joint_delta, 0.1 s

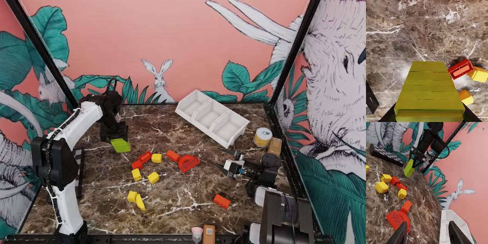R joints -14 74 14 60 -78 -39, 265 -200 199, 44 90 0, 70 -35 63, 53. L joints -13 115 106 -78 0 -20, 385 216 143, 5 -1 -100, 12 -99 2, 63. Camera -144 -92 882, 65 3 -76, 1 -100 -3

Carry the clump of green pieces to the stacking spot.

R500500500500500500501 L516547495520502546459
